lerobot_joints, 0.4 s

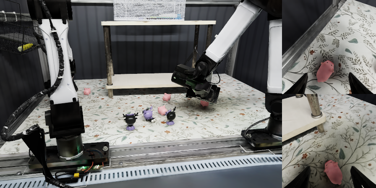R joints 47 100 40 -18 57 78, 289 -197 47, 68 -48 -55, -60 -80 -3, 76. L joints 11 103 45 15 -14 -14, 413 435 44, 63 39 -67, 53 -85 0, 77. Camera -445 175 364, 92 -12 -37, -13 -99 0
{"right_j1.pos": 47.3, "right_j2.pos": 99.7, "right_j3.pos": 39.9, "right_j4.pos": -17.8, "right_j5.pos": 56.7, "right_j6.pos": 77.8, "right_grip.pos": 81, "left_j1.pos": 11.2, "left_j2.pos": 103.2, "left_j3.pos": 44.7, "left_j4.pos": 15.1, "left_j5.pos": -14.4, "left_j6.pos": -13.7, "left_grip.pos": 82}

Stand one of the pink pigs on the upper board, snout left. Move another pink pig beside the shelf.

{"right_j1.pos": 47.7, "right_j2.pos": 100.2, "right_j3.pos": 40.6, "right_j4.pos": -20.6, "right_j5.pos": 59.9, "right_j6.pos": 78.7, "right_grip.pos": 82, "left_j1.pos": 11.5, "left_j2.pos": 103.6, "left_j3.pos": 46.1, "left_j4.pos": 15.6, "left_j5.pos": -15.4, "left_j6.pos": -13.8, "left_grip.pos": 83}
